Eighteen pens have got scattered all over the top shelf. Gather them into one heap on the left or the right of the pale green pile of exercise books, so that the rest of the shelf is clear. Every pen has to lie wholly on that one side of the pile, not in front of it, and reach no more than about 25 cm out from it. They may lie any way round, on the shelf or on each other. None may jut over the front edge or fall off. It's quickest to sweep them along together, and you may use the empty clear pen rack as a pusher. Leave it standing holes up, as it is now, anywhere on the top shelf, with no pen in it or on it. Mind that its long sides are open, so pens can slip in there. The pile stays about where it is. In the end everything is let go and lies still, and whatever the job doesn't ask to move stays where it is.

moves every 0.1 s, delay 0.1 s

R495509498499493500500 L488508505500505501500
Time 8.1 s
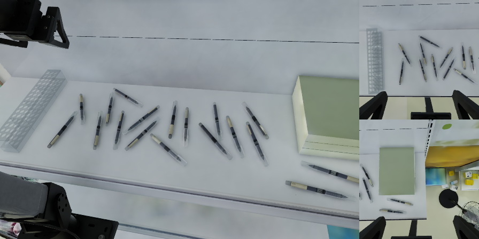C550 R601562323510589544598500478092 L424562361508590543598500481092

R490519495498487500500 L477516510499510502500
R489520494498485500500 L476517512499511502500
R485517494501481500500 L476519516500516503500
R483513494504479500500 L477519518502520503500
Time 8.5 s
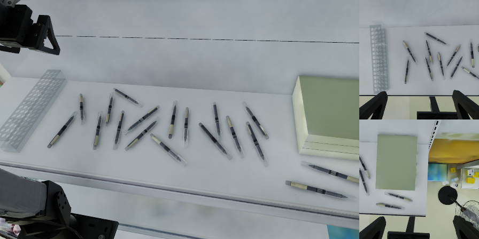C550 R600570322505592539599500486092 L416566362508591540598501478092

R484510494504481501500 L480517516502519502500
R484512495504480501500 L477518517502520502500
R484515496504478501500 L477519518503522502500
R485514495503480501500 L480517516503519502500
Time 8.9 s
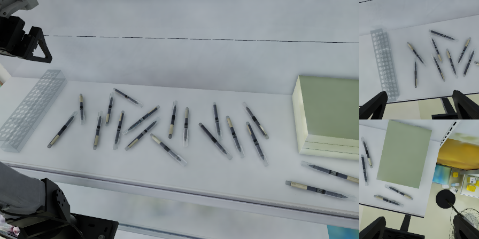C550 R596576320498593538600501504092 L408572366511592538594503465092

R484514495503479500500 L478518516503520502500
R483515495503478500500 L477519517503521502500
R483513494503480501500 L479517515502518502500
R482514494503479501500 L476517517503519502500
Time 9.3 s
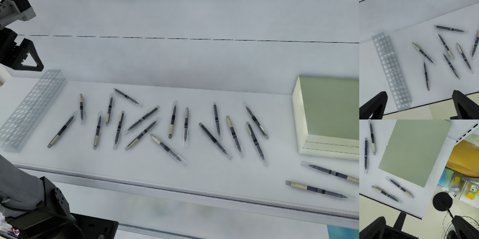C550 R592584319491594534598501522092 L399579370514592535588505452092

R480516495503477501500 L475514519505520503500
R481514495503479501500 L477509518505518502500
R480515494503478501500 L475511518505518503500
R479517494503477501500 L474512519505520503500
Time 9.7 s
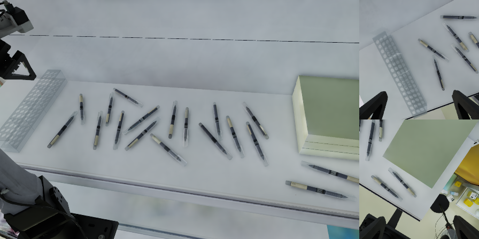C550 R589591317486594530592502539092 L390586374517593533580507440092

R480514494503479501500 L478510517505518502500
R479515494503478501500 L475513517505518502500
R479517494503477501500 L474515516505519502500
R481515493502480502500 L478512515505517501500
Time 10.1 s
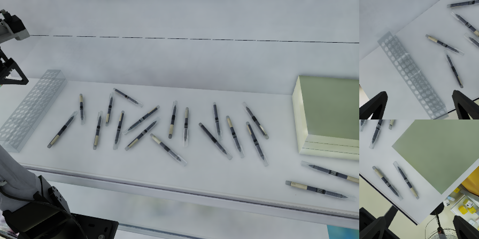C550 R585598315481595525583501556092 L381592379519593532570510429092

R480516493502479502500 L476515515504518501500
R480517494502478502500 L475516516504519501500
R480516493502480502500 L479513514504517500500
R480519492501480502500 L479518511502517499500
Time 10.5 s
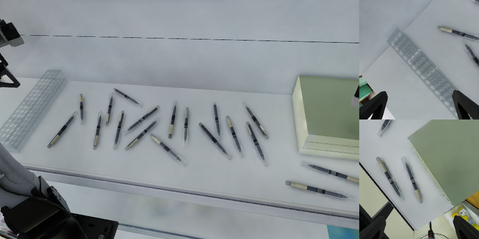C550 R581605313478596520571501570092 L371597385519593533559516421092

R480522493501479502500 L479520509502518499500
R482519494501482502500 L485516507501516498500
R485521494500484502500 L489520503500515497500
R487522495500486502500 L493519501499514496500
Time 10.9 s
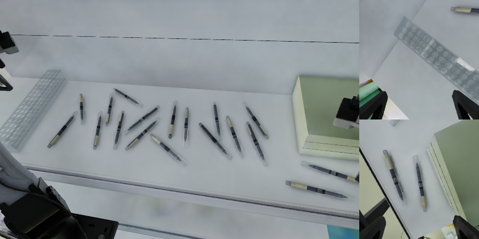C550 R577611312477596517558500582092 L361603390519592533547521414092

R487524494499487502500 L493518501499513496500
R489517495499490503500 L498514498498510495500
R491514497500492502500 L502513495498508494500
R492513497500493502500 L505511494498506494500
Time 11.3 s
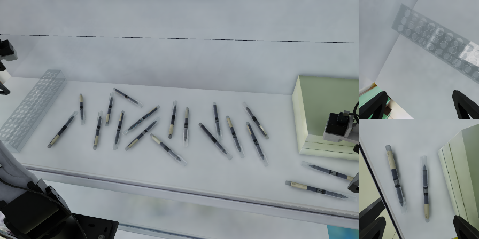C550 R575618311476596514550500587092 L356608392520592532537523410092

R491514495499494503500 L505511496498505494500
R492513494498494503500 L505512496498505494500
R493511494498495503500 L505512496498504494500
R492511494498495503500 L505512495498504494500
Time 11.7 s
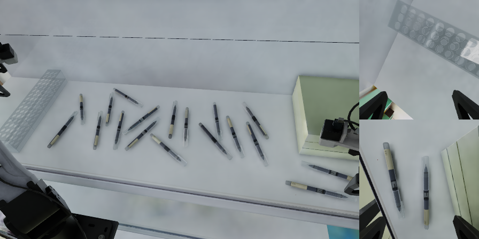C550 R574622312476596514546499589092 L355611393521592532534523409092

R492511494498495503500 L504511496498504494500
R492511493498495503500 L503511497499504494500
R492508494498496503500 L504509497499503494500
R492504494498497503500 L507506495498502494500
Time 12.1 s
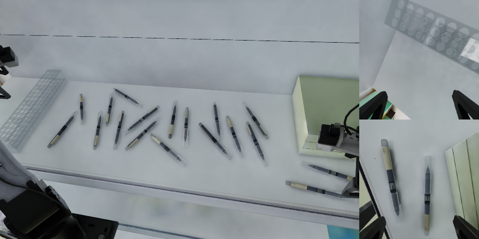C550 R574625312475596514544499590092 L354613393522593531532523408092

R493502494498497503500 L507504495498502494500
R493502493497498503500 L508504496499502494500
R493502492497498503500 L508504496498502494500
R493502492497498503500 L508505495498501494500
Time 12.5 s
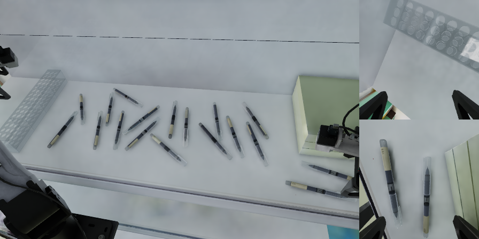C550 R574625312475596514543498590092 L354613393522592531531524408092

R494502492497498503500 L507504495498501494500
R495501493497499503500 L506503494498501495500
R495501494497499503500 L504501496499500497500
R496500494498499502500 L503500498
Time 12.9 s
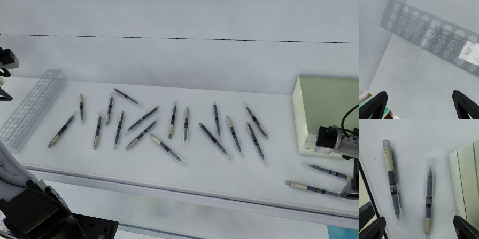C550 R573626311474596513542499591092 L355614392526592530532521407092

R497500495 L502499500
R499500497
hold
hold
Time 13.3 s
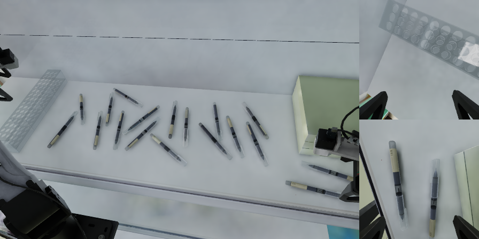C550 R572626310473596511541501591092 L355614392527592530532521407092

hold
hold
hold
L500498500
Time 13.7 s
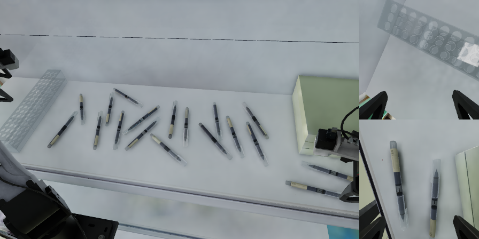C550 R572626310473596511541501591092 L356615392528592529532520407092

L499498500
L499497501
L498495502
L498495502
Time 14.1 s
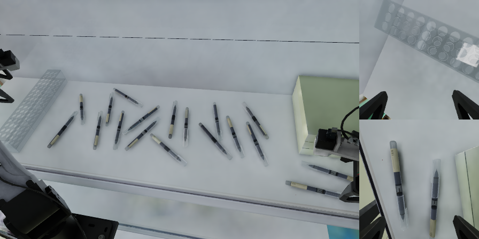C550 R572626310473596511541501591092 L356616391528592529532519407092

R499510499 L500509500498501500500
R499521498 L503522498496502500500
R500522499 L505534496494503499500
R501517505 L505544495492504498500
R502509511504501499500 L502539498494504500500
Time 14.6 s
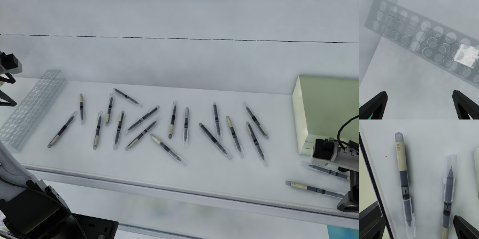C550 R571631307472596508541504591092 L357619390531592526532516407092

R502505511504501499500 L501538500494505501500
R502504508502501499492 L501532499495505501500
R501503506501501499492 L500526500495504502500
R501503505501501500484 L500522499496504502500
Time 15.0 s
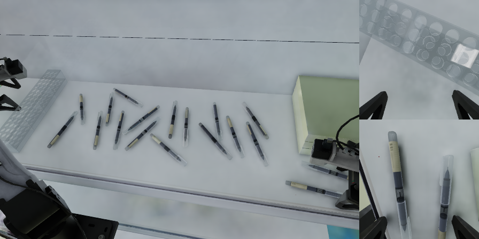C550 R571632308472596510541502591087 L358624390532592523531513406092

R501502505501500500484 L500521499496503502500
R501501503501501500484 L500521499496503501500
R501501502501501500484 L500520499496503501500
R501500501500500500484 L500518499497503501500
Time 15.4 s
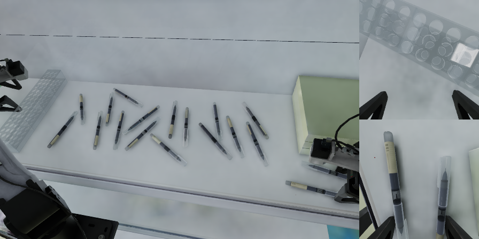C550 R571632309472595511541502591063 L358626389532592522531512406092

R500500500500500500484 L499511500498502501500
R500500500500500500484 L498503500
R500500500500500499484
R501500499500500499484
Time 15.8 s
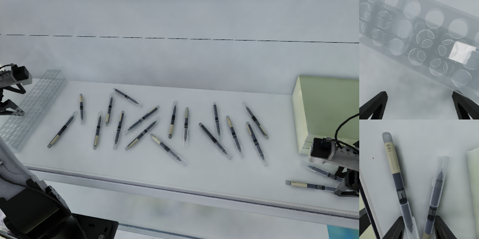C550 R571632309472595511541501591038 L358629389531593519528510405092

R501500499499500500484
R501500499499500500484
R500500499499500500486
R500500499499500500486
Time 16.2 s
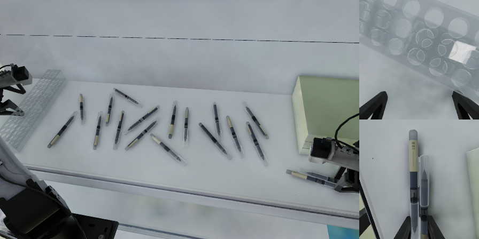C550 R571632309472595512541501591022 L358630389531593519528510405092

R500500499499500500492
R501500499499500500492
R500493499499500500492
R500486499
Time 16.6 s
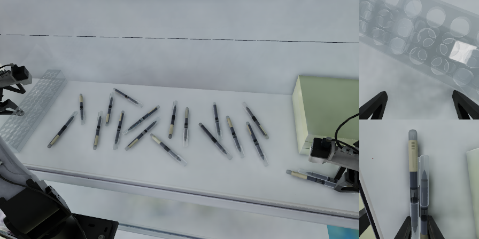C550 R571632309472595512541501591021 L358629389531593519528510405092

R500480499
R501476501
R501476503
R501477502503500499490
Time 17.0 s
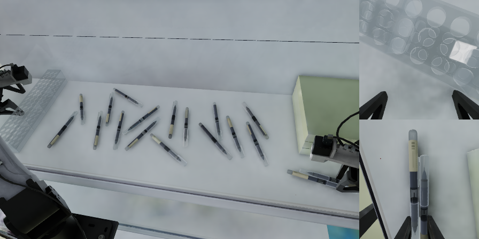C550 R571630309472595509541504591021 L358629390531593519528510405092

R501479502503500499490
R501480503503500499490
R501480504503500499490
R501479504503501499490
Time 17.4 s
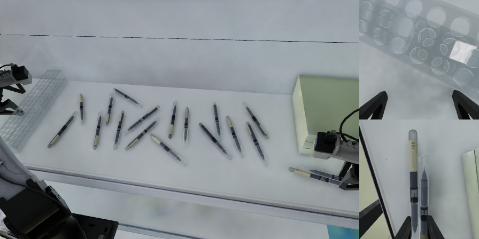C550 R571627308471595508541504591021 L358629390531593519528510405092

R501482504503501499490
R501484503503500499490
R501487503503500499490
R501488504503500499490
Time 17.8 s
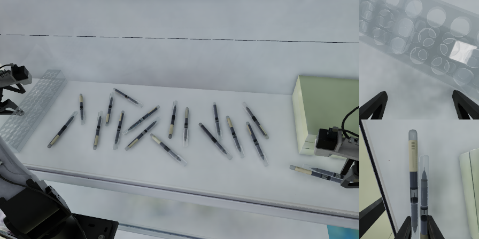C550 R571625308471595508541505591021 L358629390531593519528510405092

R502488505504500499490
R502488505504500499490
R502490505504500499490
R501494502
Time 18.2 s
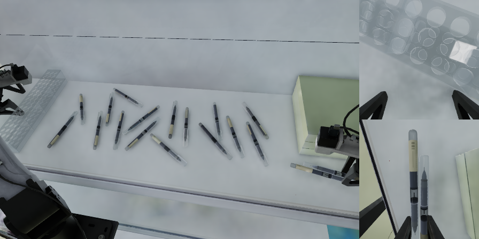C550 R571623309472595510541503591021 L358629390531593519528510405092

hold
hold
hold
hold
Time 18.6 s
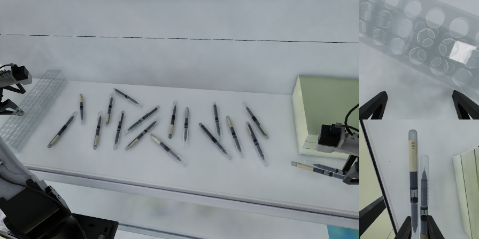C550 R571622309472595510541502591021 L358629389531593519528510405092

hold
R485500504500507499490 L507495498499501499500
R471500507500514499490 L513490496498501498500
R469500508501516500490 L514489495498501497500
R470503512501523500490 L523491493497503496500
R470507516500529500490 L531492491497504495500
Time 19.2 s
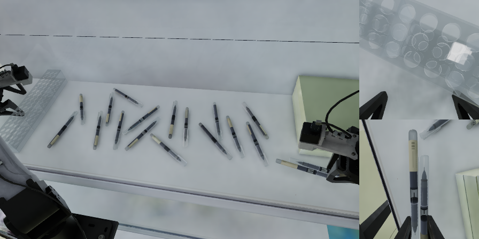C550 R562620310473595512545502589021 L359629388533593517528507404092

R478509513500524499490 L529491492498504495500
R482509520500527500490 L534486492498504495500
R486510527500531499490 L539486491498505494500
R486511534500531499490 L547486490499506493500
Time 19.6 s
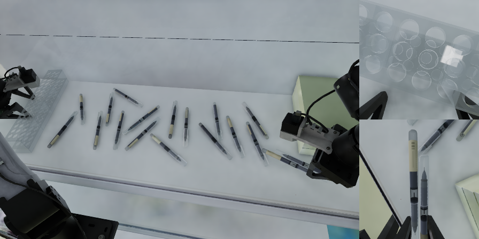C550 R554620313476596516562503578021 L367632385539592510526499403092

R487508541502530499490 L552486493502507493500
R493503541505526500490 L542486497504505495500
R494502542506525500490 L539488501506505496500
R493504541505525500490 L538490504508505496500
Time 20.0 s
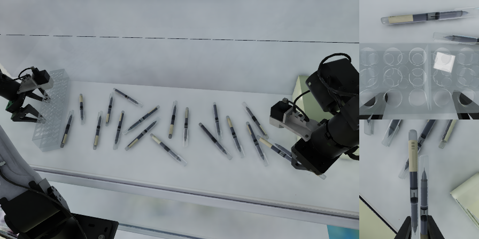C550 R551622320482597518579504561021 L381631380547588502519492402092

R493504538504521499490 L533489504508505497500
R492505539504522499490 L538490504508506496500
R492505540504524499490 L542491504508507496500
R494505536504521499490 L537491503507506496500
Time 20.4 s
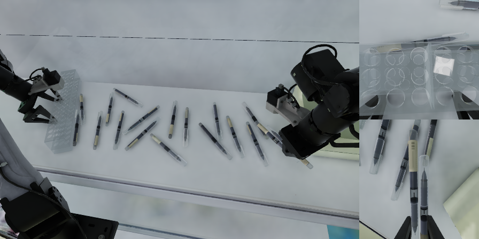C550 R549622328486597521589504545021 L392632378552585501514492401092

R494506537504522499490 L540492503507506496500
R494506538504524499490 L542492502507505495500
R494507535504521499490 L536492501507504496500
R494508536504521499490 L539492500506503498500
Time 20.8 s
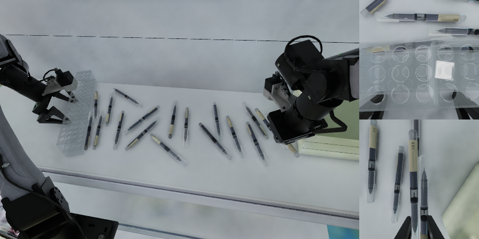C550 R546623337490597524596503527021 L404632377557582498507493400092

R494509536504523498490 L541492500506501499500
R495509533503520498490 L536491500505500500500
R496512528503518498490 L538491501505499500500
R499515523502516498490 L539492502506497500500
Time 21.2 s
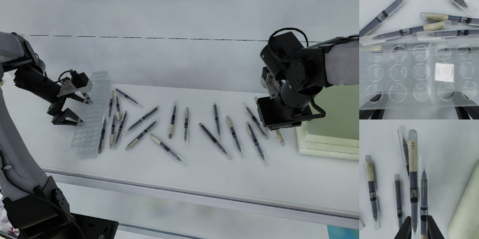C550 R544623345495596526600503509021 L415632375558581496502493400092

R499515519502513498490 L534491501505497500500
R500519516502510498490 L537491501505497500500
R500522513502508498490 L540492502506497500500
R500520513503506498490 L534491501506496499500
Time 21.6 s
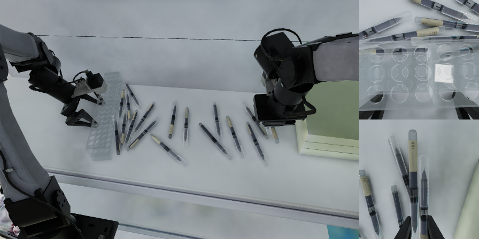C550 R544625348498597526600503499021 L426632372557582496502493400092

R500517512503504498514 L538491501506497499500
R500513511504503498507 L539491502506496499500
R501511510503503497500 L534491503506496499500
R501511509503503497505 L538491502506497498500
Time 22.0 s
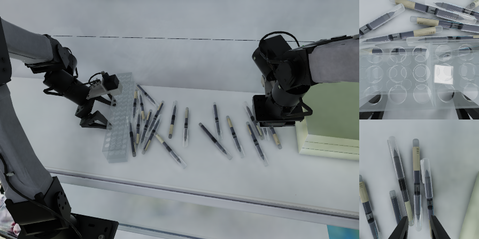C550 R543627349498596526600503497030 L437632370556583496502493400092

R501511508502502497508 L541491503506496498500
R501509507502502498505 L535491502506497498500
R501497505 L539491501506497498500
R501485503 L540492502506496498500
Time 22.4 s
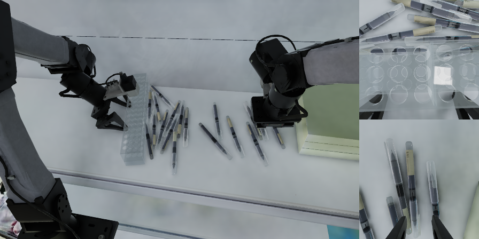C550 R544629350500596527600501495035 L448632368556583495502493400092

R500483501 L535491502506496498500
R502483502502500500500 L538493502506497498500
R505485502502500500500 L539495502506496498500
R506487501 L533496503506496498500
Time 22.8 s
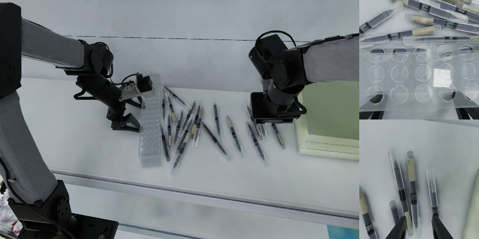C550 R543628352501596530600501494035 L459632366556583496502493400092

R507485502503500500495 L537495501506497499500
R509484504504500500495 L538495500506496499500
R509484504504500500500 L533495500505496499500
R511482507505500500500 L535495500505496499500
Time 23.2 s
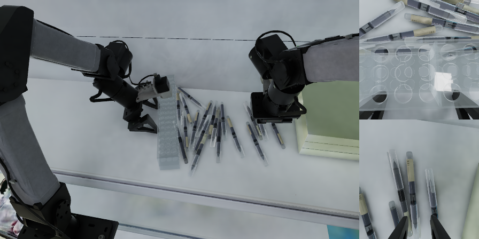C550 R544628353501595530600500494031 L471632364557582496502494400092

R512481509507500500500 L537495500505495499500
R511481509507500500500 L531495501505496500500
R512481511509499500492 L534495500505496499500
R513481511509499500492 L536495502505495499500
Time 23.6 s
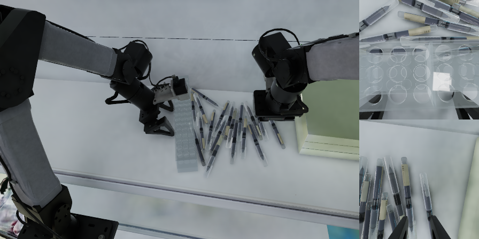C550 R546627354502595532600500492029 L481632361556583495502493400092

R515482512510499500493 L540495503506495499500
R517484511509500500500 L543495503506496498500
R514486507507499500500 L544495505506496498500
R510487504506499500500 L543496508506496497500
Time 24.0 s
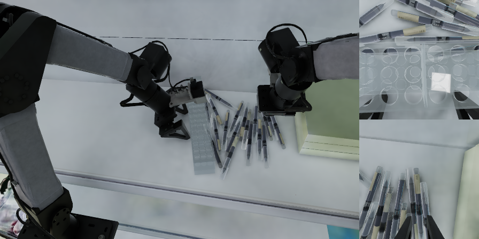C550 R548625358503593538600501491021 L492632357554584495503493400092

R507488501505498500500 L532496510506496497500
R506488499504498500500 L521496511506496497500
R506487499503499500500 L511496512506496497500
R506487499503499500500 L509496513506497497500
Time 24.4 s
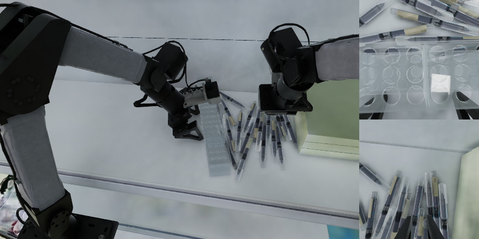C550 R549625359503592540600501491021 L499632356554584496503493400092

R505489499 L501485514506497497500
R504495498 L493475515506497497500
R488506500 L481467516506498497500
R473513504 L472459515507498497500
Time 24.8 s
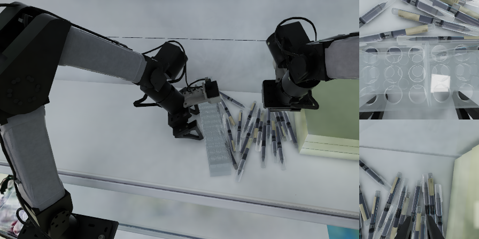C550 R550621359502590543600501492021 L498632357554584496505492400092

R465516506 L471456513508500496500
R459517509 L470457509507502496500
R459516512 L468461504506504496500
R461513514500503501500 L464463503505505496500
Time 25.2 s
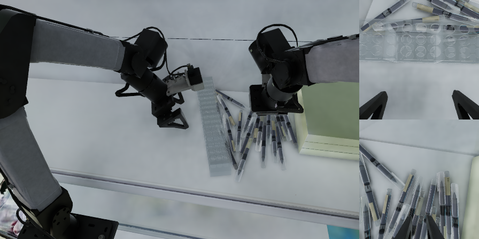C550 R542624359502591542600500495021 L487624361554584501510494401092

R471510511500503501500 L476467501505505495500
R472510508499504500500 L477466500505506495500
R471510507498504500500 L475464500505506495500
R466510508498503500500 L469461500506505495500
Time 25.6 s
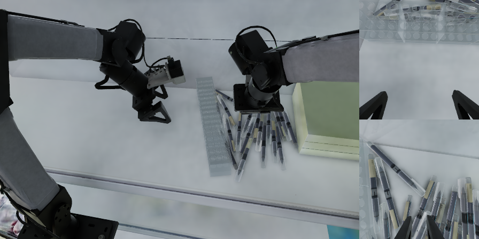C550 R533624363501590544600501495021 L477619362553585500510494401092

R473513502497502499500 L475465501506504495500
R476514499496503498500 L476466499506505495500
R477514500495503498500 L474466498505506495500
R472513503495503498500 L468463498505506495500
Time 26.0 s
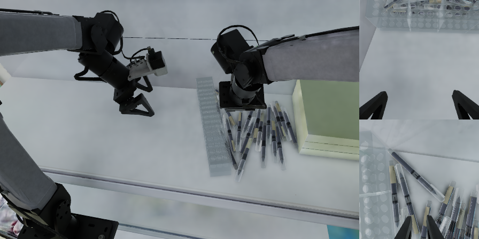C550 R525624365501589546600502495021 L467612364554584500510494401092

R477514500495503498500 L475467498505504496500
R475515498495503498500 L476467495505505496500
R472516498495503497500 L474467493505506496500
R473515499495503498500 L477468495505505496500
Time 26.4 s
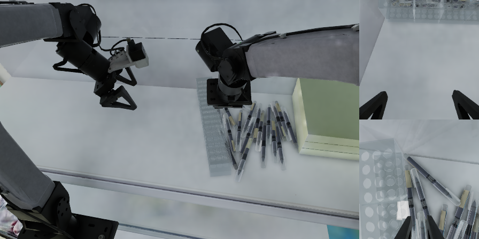C550 R518623368501589546600503494021 L457607366554584500510494401092

R484503493495502498500 L480472496505504496500
R499490486494502497500 L489477493504505496500
R505489487495503497500 L495480492504505496500
R508479481497503499510 L498483494504504496500
